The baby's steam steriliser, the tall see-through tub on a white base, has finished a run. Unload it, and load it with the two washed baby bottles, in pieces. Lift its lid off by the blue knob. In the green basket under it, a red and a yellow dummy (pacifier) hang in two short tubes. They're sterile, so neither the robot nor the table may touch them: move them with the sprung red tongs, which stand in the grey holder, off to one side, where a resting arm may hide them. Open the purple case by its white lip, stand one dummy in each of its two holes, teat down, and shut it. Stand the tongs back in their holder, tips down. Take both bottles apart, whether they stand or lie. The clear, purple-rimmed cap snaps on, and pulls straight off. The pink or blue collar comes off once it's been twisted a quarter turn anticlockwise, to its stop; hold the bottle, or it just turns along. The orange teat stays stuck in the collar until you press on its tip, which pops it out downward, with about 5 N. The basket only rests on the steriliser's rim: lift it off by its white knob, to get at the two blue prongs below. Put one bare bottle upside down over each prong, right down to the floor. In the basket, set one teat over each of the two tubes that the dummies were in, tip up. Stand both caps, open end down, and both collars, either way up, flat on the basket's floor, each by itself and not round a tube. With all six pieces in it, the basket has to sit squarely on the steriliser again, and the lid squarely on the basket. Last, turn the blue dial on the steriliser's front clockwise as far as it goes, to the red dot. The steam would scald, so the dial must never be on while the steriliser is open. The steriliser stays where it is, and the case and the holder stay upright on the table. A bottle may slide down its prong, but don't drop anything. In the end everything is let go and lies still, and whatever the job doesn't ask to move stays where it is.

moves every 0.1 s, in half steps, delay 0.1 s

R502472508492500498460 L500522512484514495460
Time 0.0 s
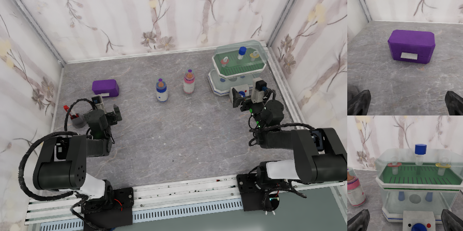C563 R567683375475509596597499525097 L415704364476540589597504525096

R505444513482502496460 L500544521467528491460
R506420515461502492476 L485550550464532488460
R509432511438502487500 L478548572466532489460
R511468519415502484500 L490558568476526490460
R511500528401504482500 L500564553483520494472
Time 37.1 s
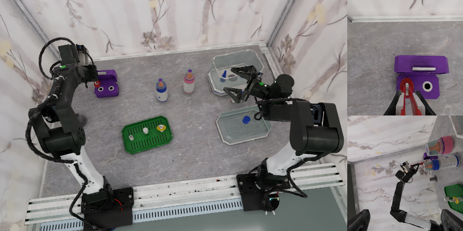C563 R547668372408497540488597481096 L401689399495578563600500508017

L504512500
L505506502
L507508501
L505508502
L504508500
L506508499
L506506499
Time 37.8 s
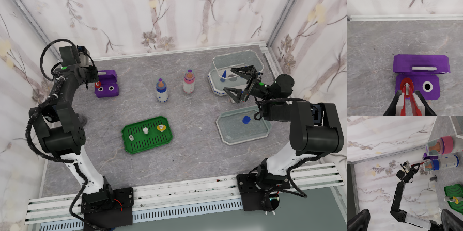C563 R547668372408497540488597481096 L402690400496577563600499507017

L503504498
hold
hold
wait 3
L500510500
L500520500496500500500
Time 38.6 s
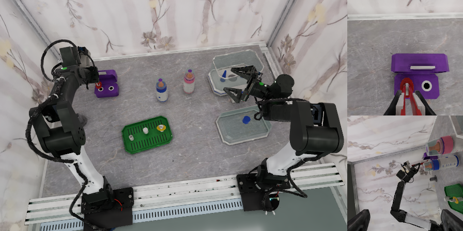C563 R547668372408497540488597481096 L402690399497578563600499506017

L500518500
L498518501
L497514502497498499500
L497512502497498499500
L497516504496498500500
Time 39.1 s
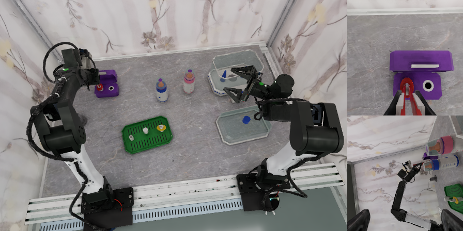C563 R547668372408497540488597481096 L402694399497579561600499506017

L497518504
L497514504496498500500
L496506505
L496500505
L495496503
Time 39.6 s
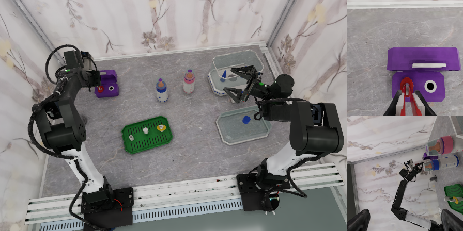C563 R547668372408497540488597481096 L402698399498581559600498506017

L495496503
L495496503
L495496503
L497496502
L497496502
L497498499
L496496497
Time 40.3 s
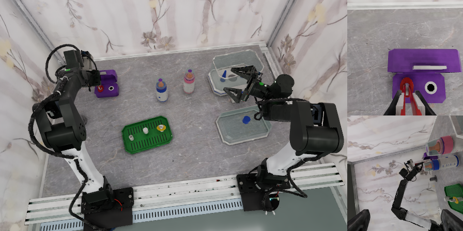C563 R547668372408497540488597481096 L402698400497581559600499507017

L498496497
hold
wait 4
L500498500499500498514
L500498500500500500506
hold
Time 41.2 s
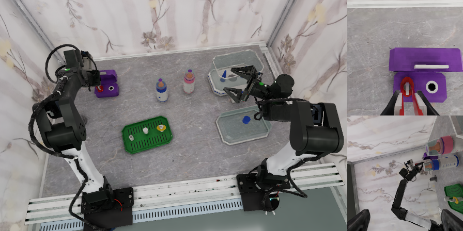C563 R547668372408497540488597481096 L402698400497581558600499507027

L501498502
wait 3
L501476502
L501456502
L500436500
L502422499
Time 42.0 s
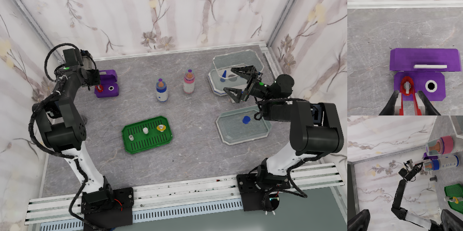C563 R547668372408497540488597481096 L401694400496581558600499507024

L517406486502510499500
L534390474499518498500
L574408447502544499500
L609432425504566500500
L636468403502580499500
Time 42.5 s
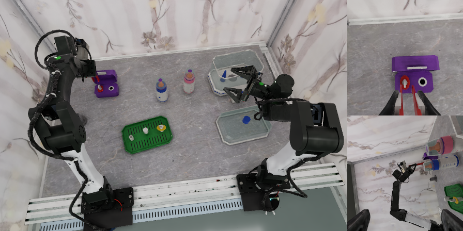C563 R547668372408497540488597481096 L407678397503580560600500495024

L644494396499584498500
L640506398497584499500
L636506399499584498500
L633500398501584497500
L632496396502584495500
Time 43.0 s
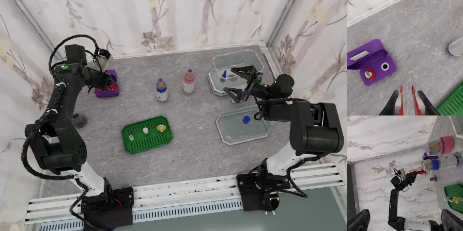C563 R547668372408497540488597481096 L432678379530581550586500449024

L631496394502582495500
L632498392502582495500
L631502390499582494500
L627502387499582494500
L626500390499580494500
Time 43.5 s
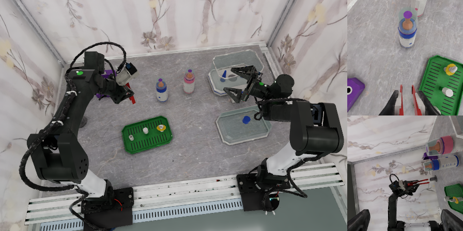C563 R547668372408497540488597481096 L456677363550580532552502414024

L624498389501578493500
L615508394498572492500
L605520397493566492500
L572544420492548493500
L544564443492532493500
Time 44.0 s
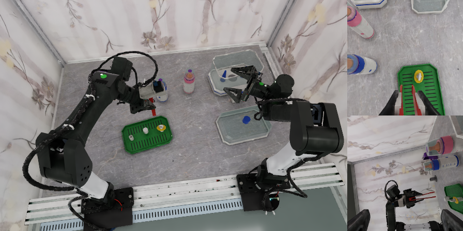C563 R547668372408497540488597481096 L477678349559580511514504401024

L519556464492516493500
L509532483494510494500
L511510491498508492500
L511506491496506493500
L509506488493506492500
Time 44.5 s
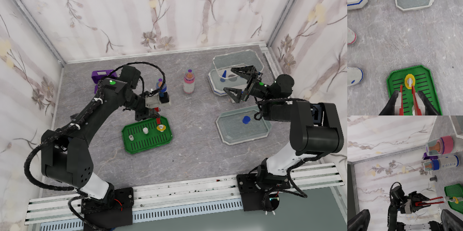C563 R547668372408497540488597481096 L480685345559580505505502400024

L508506486493506492500
L507508487493504495500
L505508488494504497500
L502508492495502498500
L501506493
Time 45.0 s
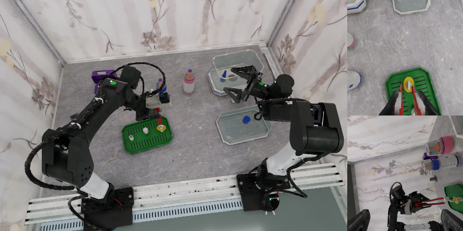C563 R547668372408497540488597481096 L481685344562578503503501400024

L499504494
L498502497
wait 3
L501514502
L503526505502500503500
L504534507
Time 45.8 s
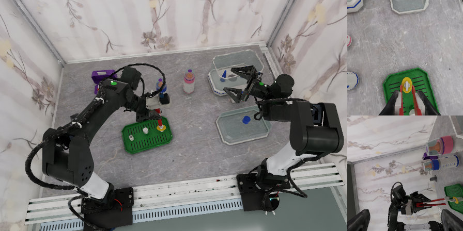C563 R547668372408497540488597481096 L481687343562579501503499400024

L503532510
L501526511506498503500
L501522511506498503500
L500520512506498503500
L500520512505498504500
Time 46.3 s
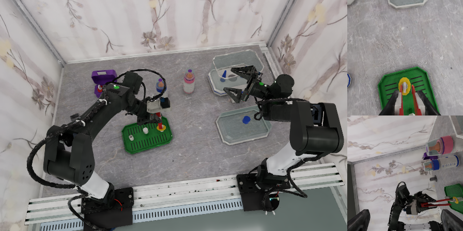C563 R547668372408497540488597481096 L481692342562579500502498400024

L499522510
L499520510
L499514510
L500508512505498504500
L500504512505498504500
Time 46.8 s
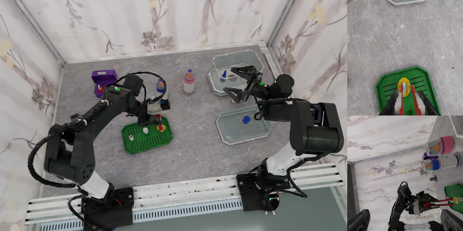C563 R547668372408497540488597481096 L481695342562579500502498400024

L499504510
L499504510
L497504511
L498504508
L497502506
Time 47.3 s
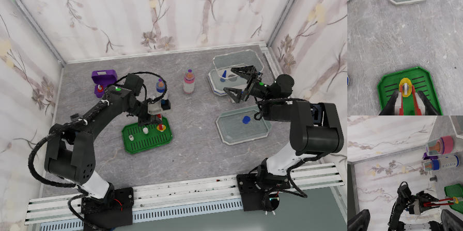C563 R547668372408497540488597481096 L481695343561580501502499400024

L499500503
hold
hold
hold
hold
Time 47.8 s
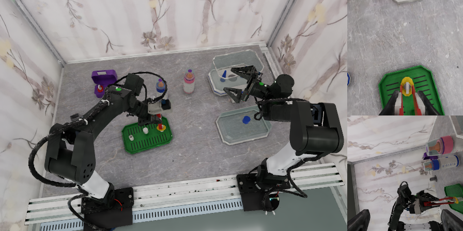C563 R547668372408497540488597481096 L481695343560580502503500400024

L500498500499500498488
L500498500499500498488
L500498500499500498493
L500498500499500498495
L500498500499500498495
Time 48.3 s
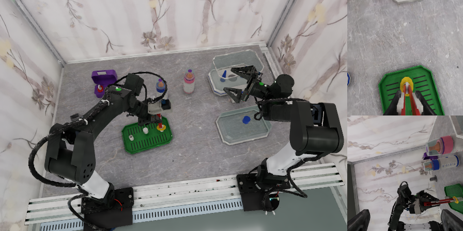C563 R547668372408497540488597481096 L481695343560580501503500400017

L500498500499500498495
L502478499499500498505
L502458499
L502434499
L499418498
L484406504499490498500
L470398512497478499500
L431420545497450499500
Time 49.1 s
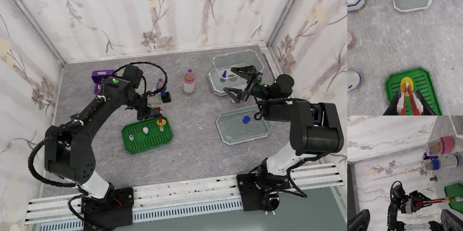C563 R547668372408497540488597481096 L481683346560580503506500400017

L399444577499426498500
L378470594500414500500
L373478606501408502500
L377480608504408503500
L376478611505408502500
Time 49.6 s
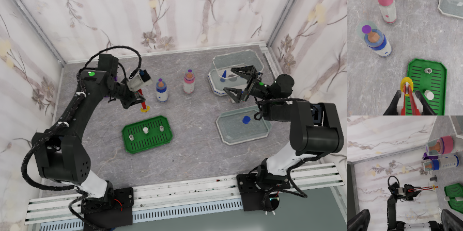C563 R547668372408497540488597481096 L460678362552580529553496415017

L374478614507406501500
L371478621508406502500
L366480621508404502500
L365478619506404503500
L364474618509404504500
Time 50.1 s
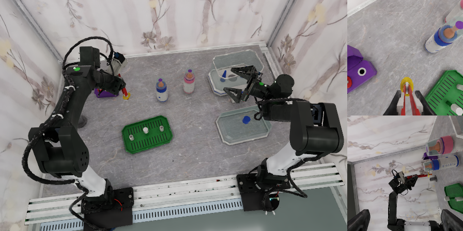C563 R547668372408497540488597481096 L437678381528582550590495457017

L363472616512404505500
L380478604512418505500
L396486593512432505500
L427514562512456505500
L452538534510472506500
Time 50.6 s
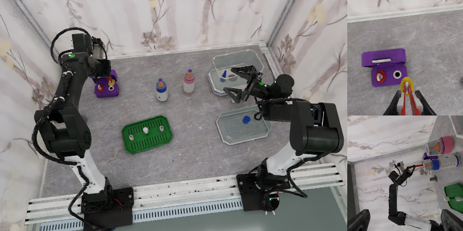C563 R547668372408497540488597481096 L419680398503582557600497499017

L469528518510484506500
L477510515510488506500
L478486522513492507500
L479482519513492507500
L479484516510494506500
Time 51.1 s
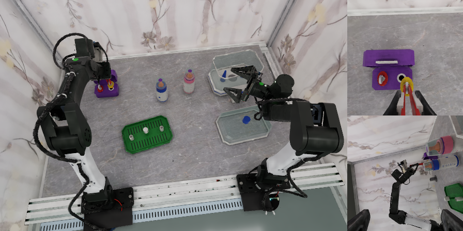C563 R547668372408497540488597481096 L418685399501582557600497503017

L480486514510494506500
L483488510507494505500
L487492505505496504500
L492496502
L497498499
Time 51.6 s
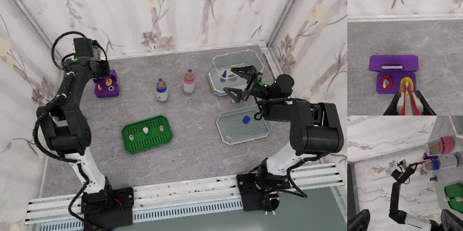C563 R547668372408497540488597481096 L416684401497580560600499506017

hold
hold
hold
L502496499
L502496499
L502496499
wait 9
L499504503503500501500
L497510504
L498512505504500500500
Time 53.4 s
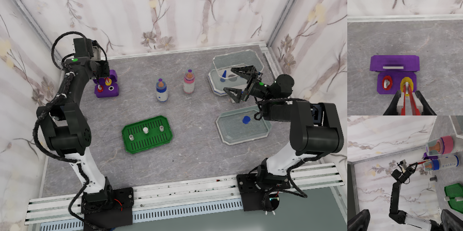C563 R547668372408497540488597481096 L415684400497580560600499506018

L497514504
L496514505
L496512505
L496510505
L497504506
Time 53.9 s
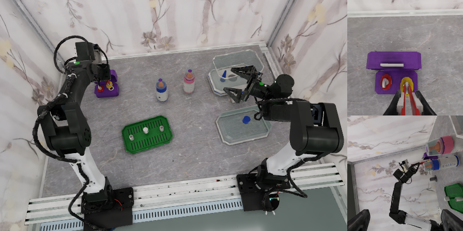C563 R547668372408497540488597481096 L415689400497580559600499506018

L497498506
L498492508
L497490506
L497492506
L497494504
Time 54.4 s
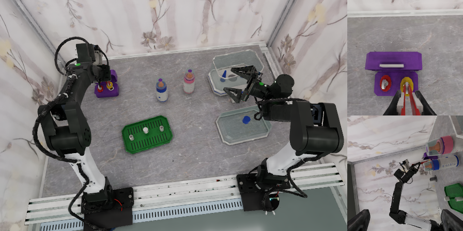C563 R547668372408497540488597481096 L415689400497580560600499506018

L499494503
L501494502
L501494502
hold
hold
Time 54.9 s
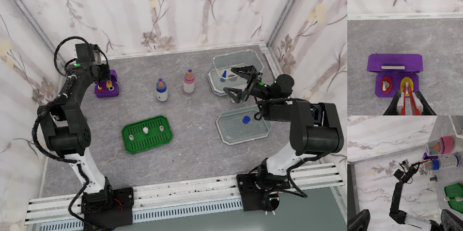C563 R547668372408497540488597481096 L415689400497579562600499507018

hold
L500510500496500500500
L500520500493500499500
L500520500493500499500
L501528502493500499500
L501534502490500499500
L501540502490500499500
L499544503488500500500
L500550504487500498500
L500556504486500499500
L500552504486500499500
L500544504488500500500
L500534504490500499500
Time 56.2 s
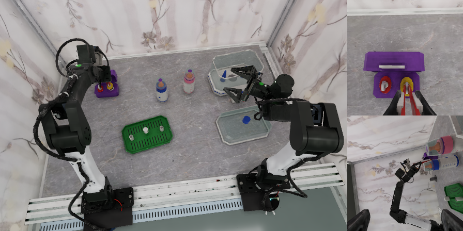C563 R547668372408497540488597481096 L415692401497580560600499507018

L500530504493500499500
L500530504493500499500
L500530504491500500500
L500526504493500499500
L500516500
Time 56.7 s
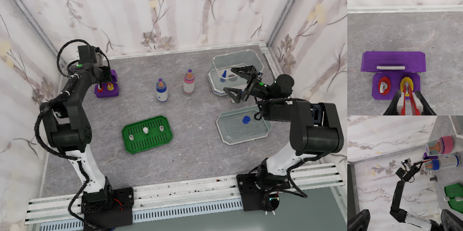C563 R547668372408497540488597481096 L415695401497582558600499507018

L501506497
hold
hold
hold
hold
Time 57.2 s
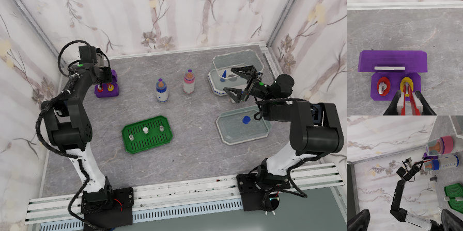C563 R547668372408497540488597481096 L415696401497582557600499507018

hold
L501502497498500501514
L501502497500500500505
hold
L500500500500500500495
hold
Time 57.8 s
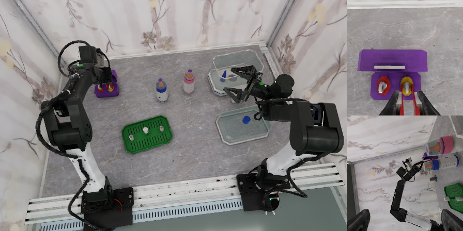C563 R547668372408497540488597481096 L415696401497582557600499507023

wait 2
L500480500
L500460500
L500442500
L500432500
L501414493
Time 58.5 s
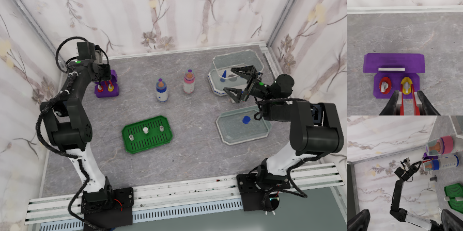C563 R547668372408497540488597481096 L415689402497582557600499507023

L502398487
L474418457500492500500
L446456425500484500500
L423496387496478500500
L409494379500474500500
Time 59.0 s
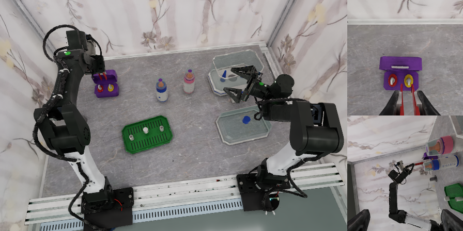C563 R547668372408497540488597481096 L409679394495583556599499512023

L409480388508474502495
L414472399514476504495
L416474403515476506500
L415478406515476506500
L418488411513478507500
